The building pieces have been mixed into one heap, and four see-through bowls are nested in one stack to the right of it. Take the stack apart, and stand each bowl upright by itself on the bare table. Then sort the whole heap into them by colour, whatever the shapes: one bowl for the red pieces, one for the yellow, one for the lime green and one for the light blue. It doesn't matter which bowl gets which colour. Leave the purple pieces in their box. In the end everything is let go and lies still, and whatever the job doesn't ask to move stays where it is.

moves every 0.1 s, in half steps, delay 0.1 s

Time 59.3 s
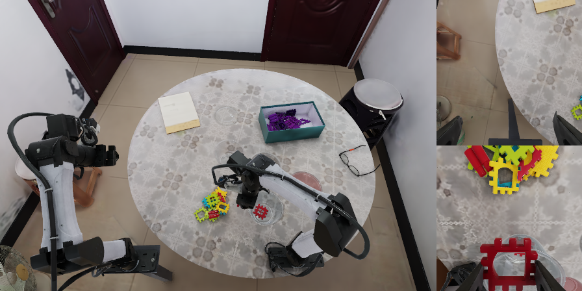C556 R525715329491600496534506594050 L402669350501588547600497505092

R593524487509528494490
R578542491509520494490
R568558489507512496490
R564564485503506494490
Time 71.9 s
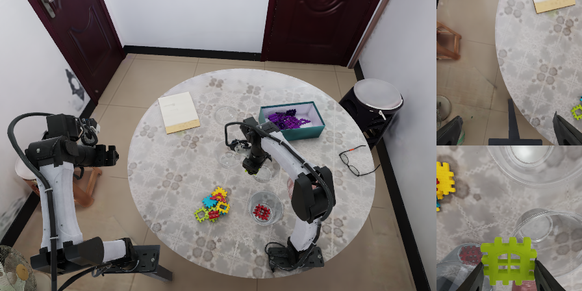C556 R535714364498600503554498584050 L402669350501588547600497505092

R544524533496456507490
R538540527496458507490
R523540517496466507490
R518558507494476506490
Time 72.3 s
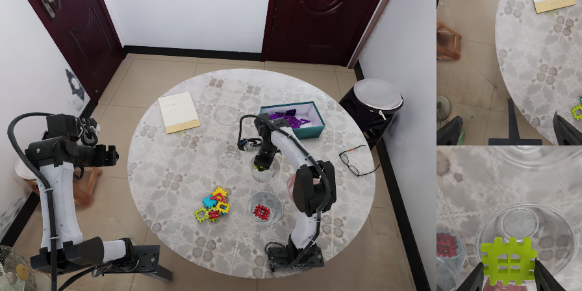C556 R545718370496600500538502592050 L402669350501588547600497505092

R513564504494484506490
R513566502493488504490
R509550497494492503490
R501540501499494504490
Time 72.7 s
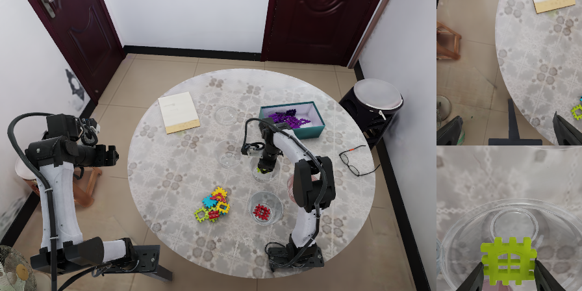C556 R548728372495600498532503595050 L402669350501588547600497505092

R497532506500496506490
R496532504
R496530501499498504490
R493526501
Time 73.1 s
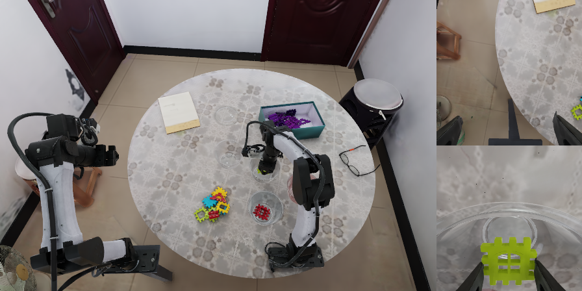C556 R549733374494600500530502595050 L402669350501588547600497505092

R493522501
R496524501
R496524501499498504490
R496522499
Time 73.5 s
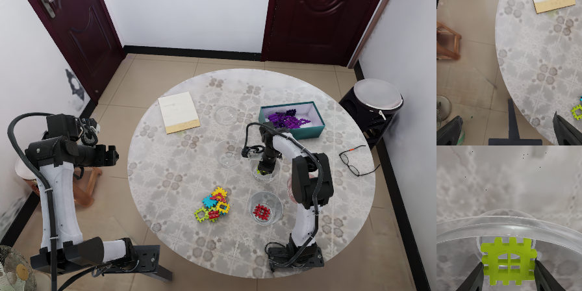C556 R549736375494600501530501595050 L402669350501588547600497505092

R494516497
R493510496
R493508496
R493506496
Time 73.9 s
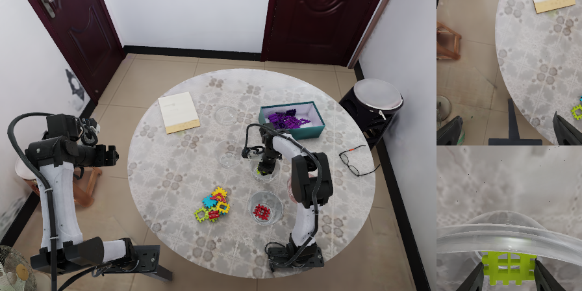C556 R549738375494600501530500595050 L402669350501588547600497505092

R493508496
R493506496
R496506496
R497504497
hold
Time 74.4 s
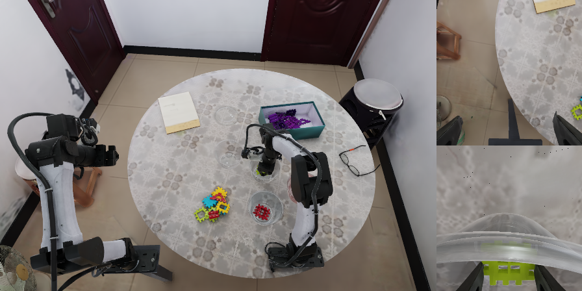C556 R549738375493600500530502596050 L402669350501588547600497505092

hold
hold
hold
R497474514508500500514
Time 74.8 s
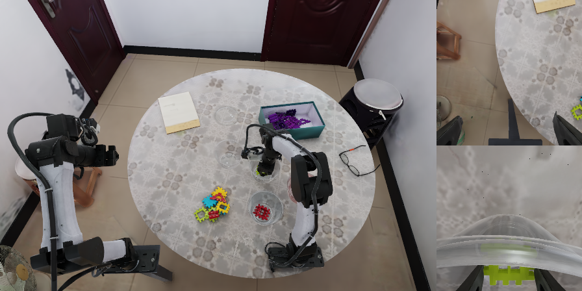C556 R548738375492600500529502596050 L402669350501588547600497505092

R494448528516500502508
R490404515514498503500
R486362506513498502500
R466344494517490503500
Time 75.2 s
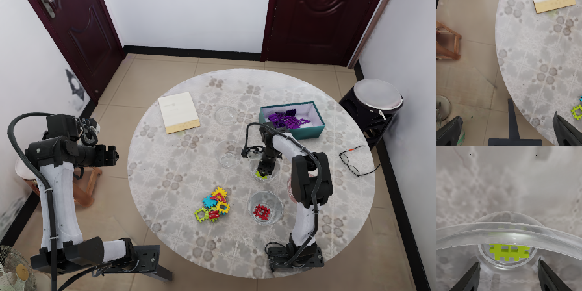C556 R549734374493600498529504596058 L402669350501588547600497505092

R446346491521482504500
R429386474518474504500
R422424461513472504500
R430448454508474503500
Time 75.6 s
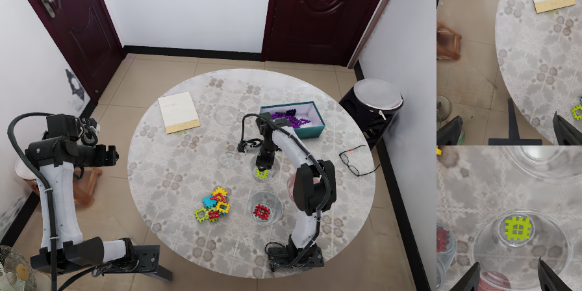C556 R542717370492600500521501598058 L402669350501588547600497505092

R428464453507474504500
R427476451508474506500
R430486449507476504500
R430492449507476504511
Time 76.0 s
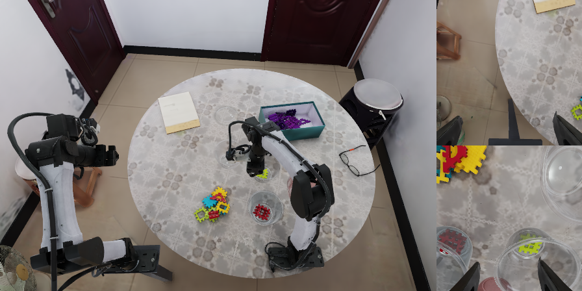C556 R531716363491600499506502600058 L402669350501588547600497505092

R427494449507476504511
R431492450507478504506
R434500453504478504500
R435508454503480503500
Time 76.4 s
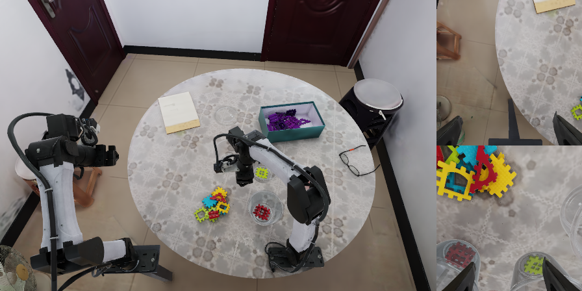C556 R520719355491600498491502600068 L402669350501588547600497505092

R435520451500480500500
R452516463500486500500
R451520461499486499500
R444520457500484500500
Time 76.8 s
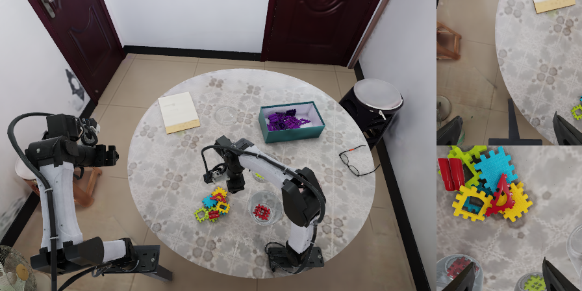C556 R510722349491600497480501598068 L402669350501588547600497505092

R438522451500480500500
R431516453501478501500
R424510460503480503500
R415502463504480507500
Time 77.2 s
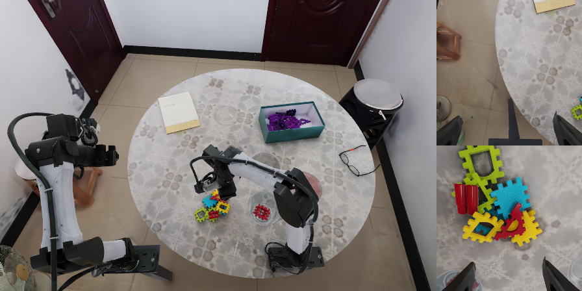C556 R501727342491600496468501595068 L402669350501588547600497505092

R411498461506480509500
R411494461506482509500
R420496461504484507500
R439494473504490507500
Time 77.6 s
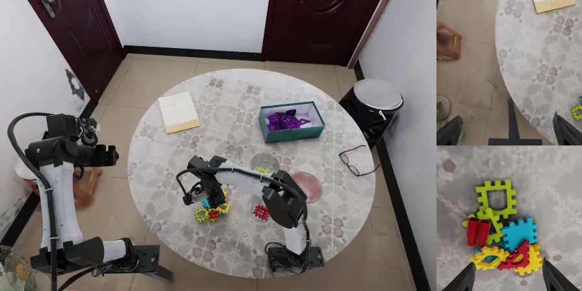C556 R490730335491599495457500590068 L402669350501588547600497505092

R451494476503496506500
R455492477503498503500
R455494474
R461494477
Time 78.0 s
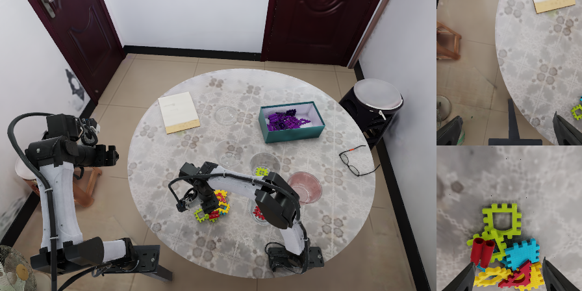C556 R484732331492599494453501588068 L402669350501588547600497505092

R466492483503502503500
R468490487
R468490487503500503500
R469488486
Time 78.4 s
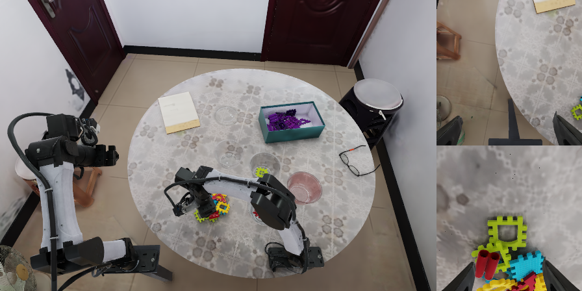C556 R482734328493600493453502588068 L402669350501588547600497505092

R469488486
R470488487
R475486491
R476484496
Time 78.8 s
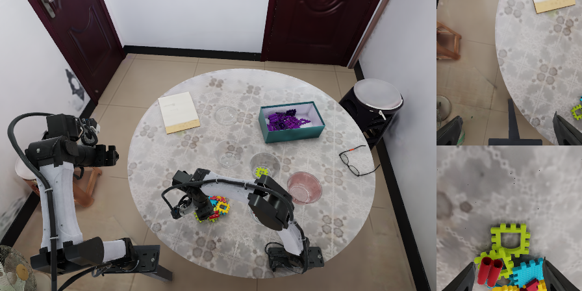C556 R480735326493600493452503588068 L402669350501588547600497505092

R479482498504500504500
R479482498504500504500
R479484498504500504500
R480484497
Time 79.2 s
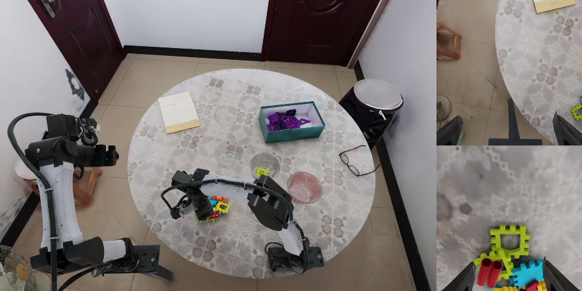C556 R480735326493600493452503588068 L402669350501588547600497505092

R486488497
R493492499
R499496501
hold
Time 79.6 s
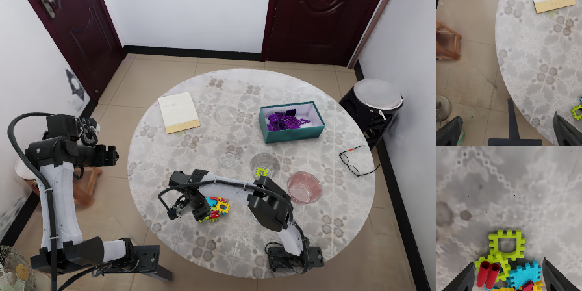C556 R477733325491599494452501588068 L402669350501588547600497505092

hold
hold
hold
hold
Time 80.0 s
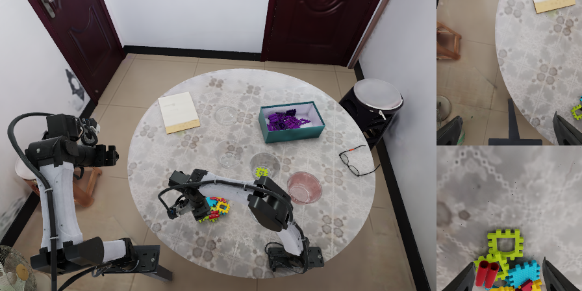C556 R477733326491599495452500588068 L402669350501588547600497505092

R521504502500514500473
R544506502500528500473
R568510498499538499486
R571498498501544501500
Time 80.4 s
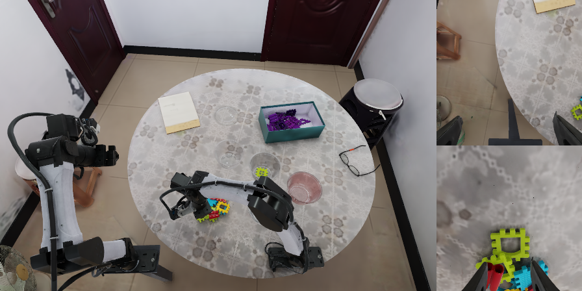C556 R480736324493600495458502591042 L402669350501588547600497505092

R559496503503538506500
R551504503501530504500
R542514500500522503500
R537514500500518503500
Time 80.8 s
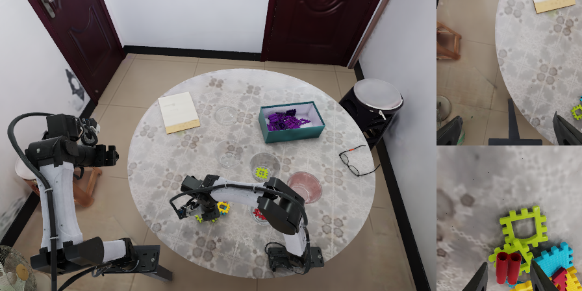C556 R488738323492600496473502596042 L402669350501588547600497505092

R533508502501514504500
R528500503501512504500
R516496507503508503500
R506496509503506503500
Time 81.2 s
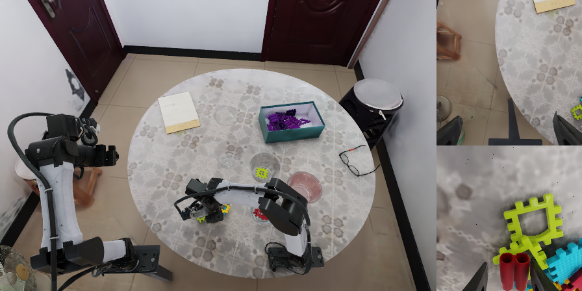C556 R491741322493600496478502597042 L402669350501588547600497505092

R499498510501504504500
R493500510
R494500508
R496500510
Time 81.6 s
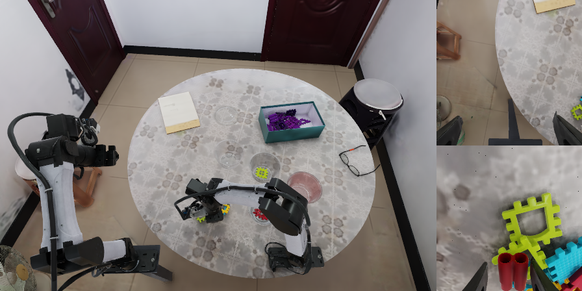C556 R491741322493600497479502598042 L402669350501588547600497505092

R496500510
R496500510
R497500508
R497498508
R499498507
R500498506
hold
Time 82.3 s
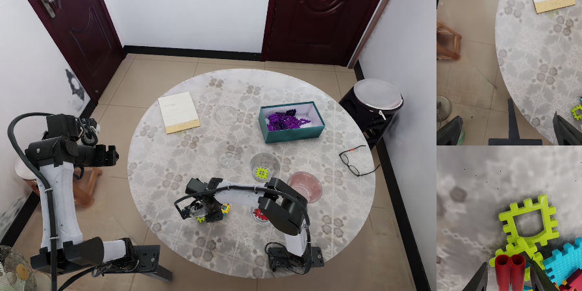C556 R491741323492600497479501598042 L402669350501588547600497505092

hold
hold
hold
R499500499500500500471
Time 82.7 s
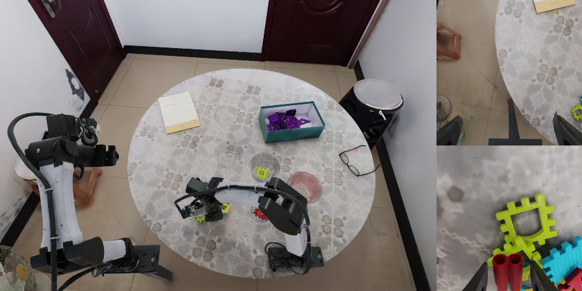C556 R491741324491600497480501598042 L402669350501588547600497505092

R499500499501500501471
R499500499500500500485
R501500499500500500485
R503500497500498500485
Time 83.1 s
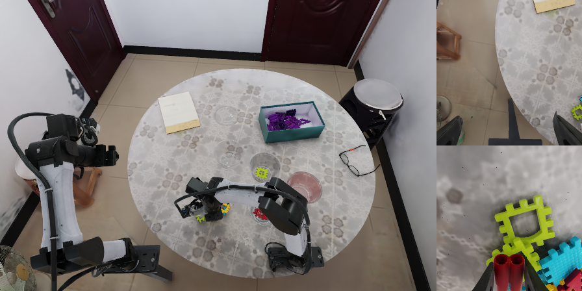C556 R490741324491600498480500598029 L402669350501588547600497505092

R490472504503498506490
R474444511507498513490
R477416511508500514490
R484398507507500513490
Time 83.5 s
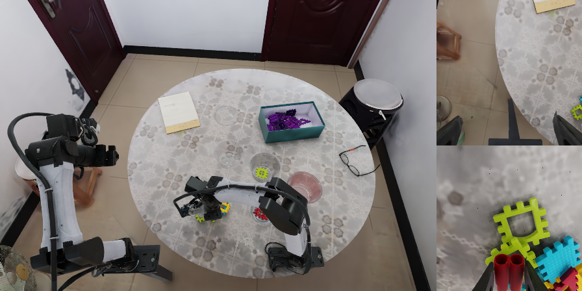C556 R489739325489599498480499598029 L402669350501588547600497505092

R520408497503506506490
R545428492500514500490
R547456493499514499490
R551460498499526499490
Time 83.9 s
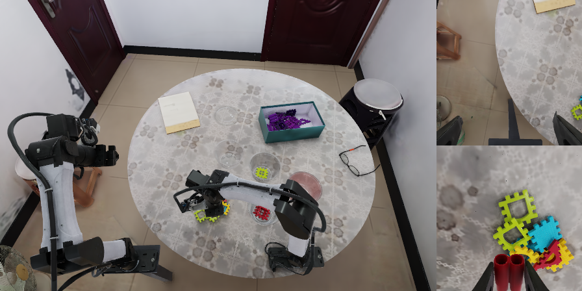C556 R492726324488599499483499599029 L402669350501588547600497505092

R562462495497536497490
R576458495497546497490
R576456498499550499490
R581464499500552497490
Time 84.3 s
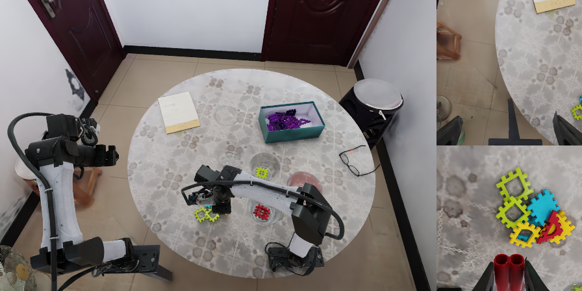C556 R500719324488599500501500600029 L402669350501588547600497505092

R583472499500552497490
R588482501500554494490
R591488501500554494490
R592496499500554494490
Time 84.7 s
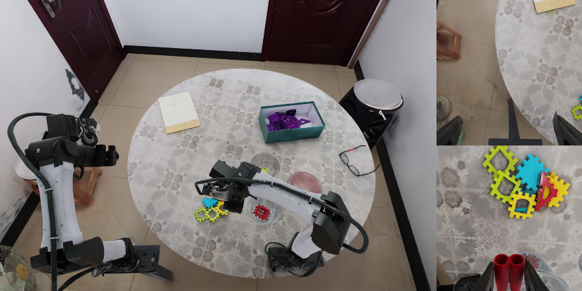C556 R512713324488599501527502596029 L402669350501588547600497505092

R592502499500552494490
R589512502501552496490
R585520503501552496490
R582532503501550496490
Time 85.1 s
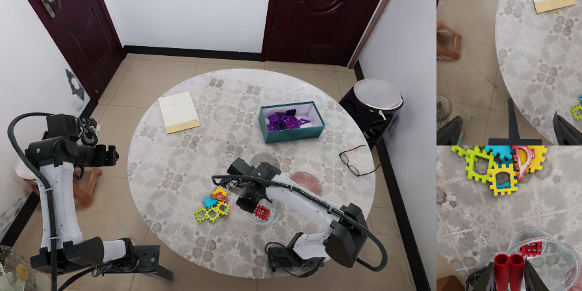C556 R525713325489599503553503585029 L402669350501588547600497505092

R579538506503546497490
R575554502500534494490
R568562498497524491490
R559564495494514489490
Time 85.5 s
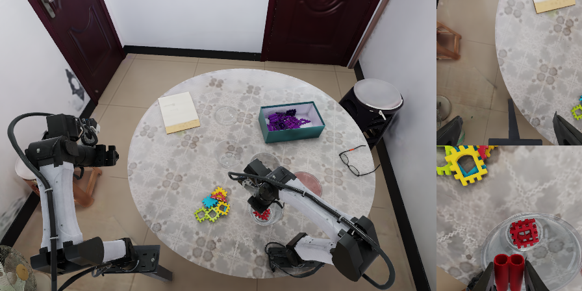C556 R536719326490599506572503570029 L402669350501588547600497505092

R544548493496506490490
R533542496499500493490
R527542496500498494490
R526544492500496494490
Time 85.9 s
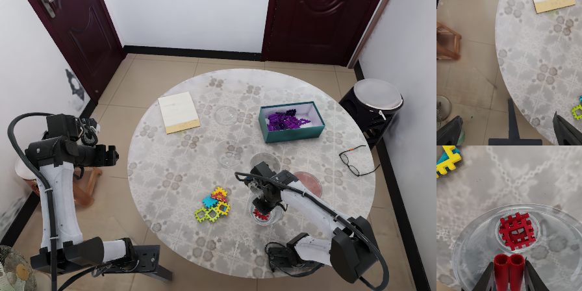C556 R541726326492600504576503565029 L402669350501588547600497505092

R524540490499496493490
R521534490499496493490
R520530492499496493490
R520530492499496493490
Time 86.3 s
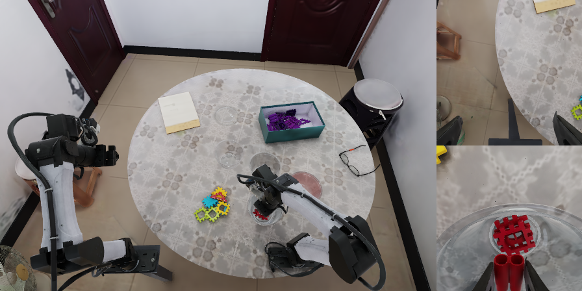C556 R543731326492600505576503565029 L402669350501588547600497505092

R520530492499496493490
R521530490499496493490
R520528489496496493490
R518522490496496493490
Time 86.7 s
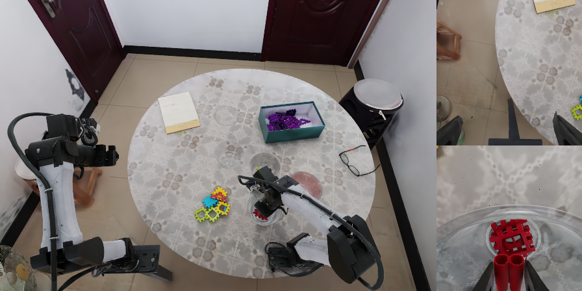C556 R544734327492599505576503565029 L402669350501588547600497505092

R516516490497496494490
R514514489499496493490
R514514489499498493490
R513514490499498493490
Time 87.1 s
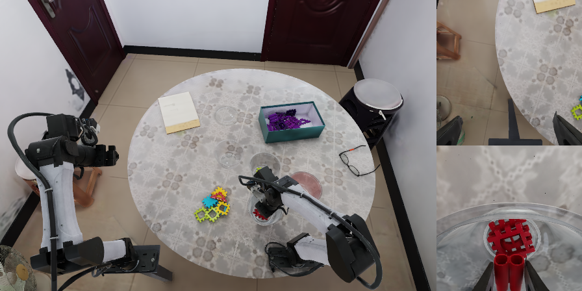C556 R544735326492600505576503565029 L402669350501588547600497505092

R510510493
R506504497
R504502499
hold
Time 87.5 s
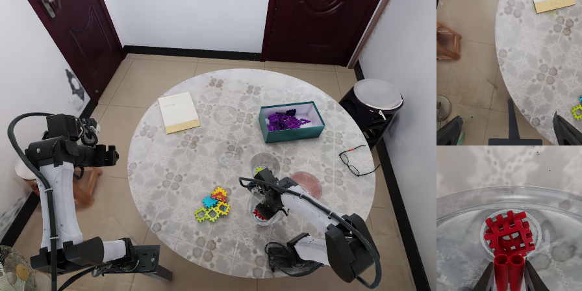C556 R546736325494600504575502566029 L402669350501588547600497505092

hold
hold
hold
R493482510504500504514
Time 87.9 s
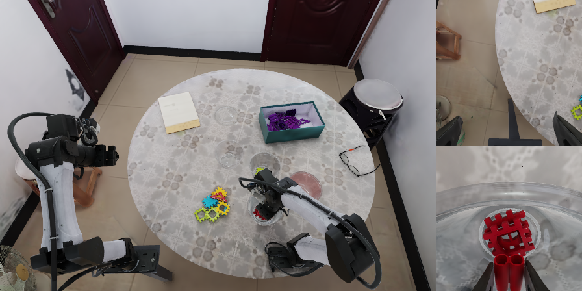C556 R546736325495600504575501566029 L402669350501588547600497505092

R487464521508500506508
R474442520503504503500
R462422518497508500500
R449418522500522500500
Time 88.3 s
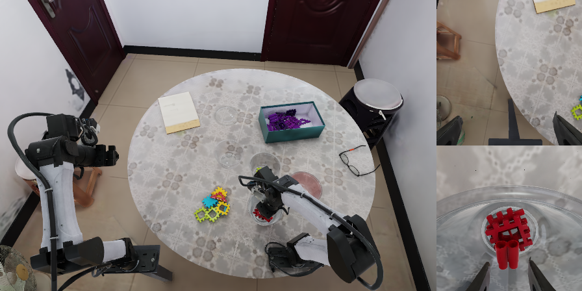C556 R545732326496600503575501566038 L402669350501588547600497505092

R443426525501534501500
R440434525504546501500
R436438526504554501500
R429450528504558501540
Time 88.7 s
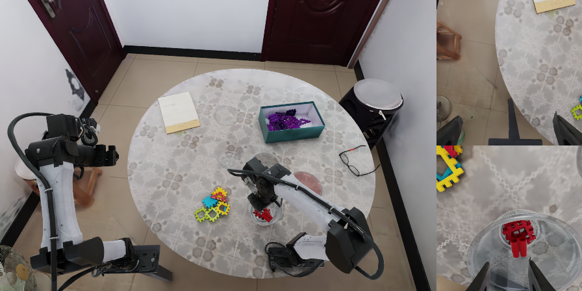C556 R536721328497600503582501557038 L402669350501588547600497505092

R423460531506562503540
R421478533506562503532
R416490535507562504514
R442494526506548503507
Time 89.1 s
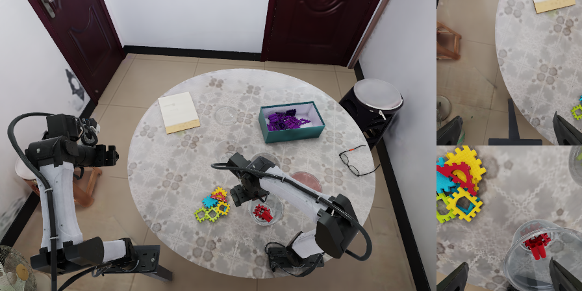C556 R524716332498600505594500534086 L402669350501588547600497505092

R440502525506548503500
R433508529507550504500
R421520531507554504500
R423528528503558503500
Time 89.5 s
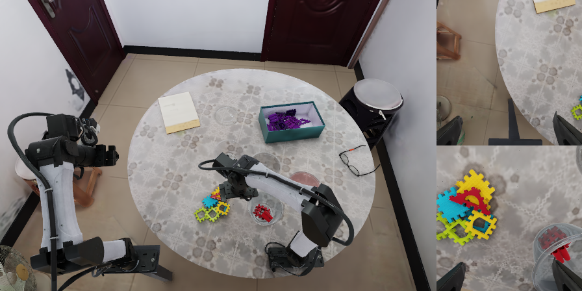C556 R515719335500600507599499513089 L402669350501588547600497505092

R448516521503544503500
R452514522506540503500
R453512521507536504500
R449516522507534504500
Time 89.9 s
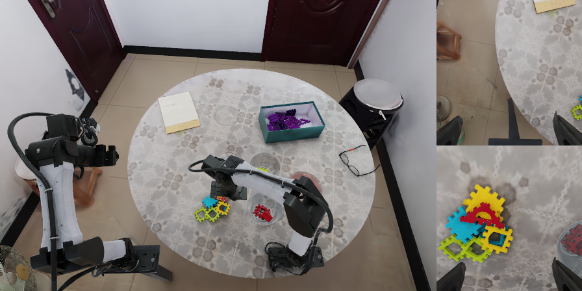C556 R507724337502600507600499493089 L402669350501588547600497505092

R463512517504526501500
R467508515504520501500
R467506515506516503500
R467506512506512503500
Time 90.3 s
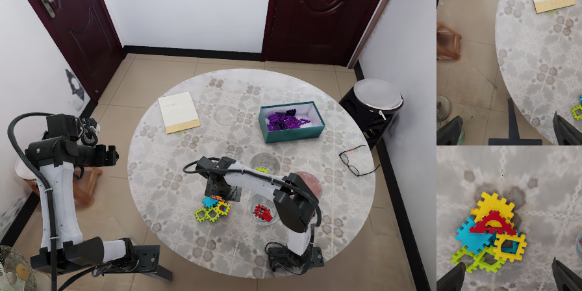C556 R503728339503600507598499481089 L402669350501588547600497505092

R470506510504510501500
R472504511504510501500
R470504513504508501500
R470506513504508501500
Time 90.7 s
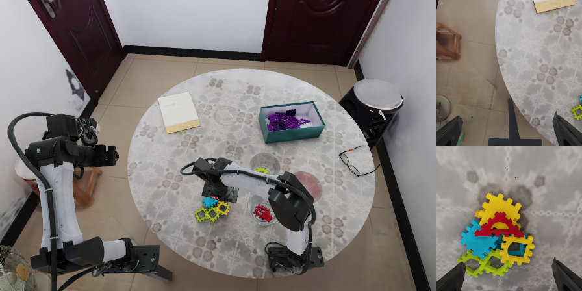C556 R500730339503600507597499478089 L402669350501588547600497505092

R474504511504506501500
R480500511504506501500
R483496511504504501500
R483494511506504503500
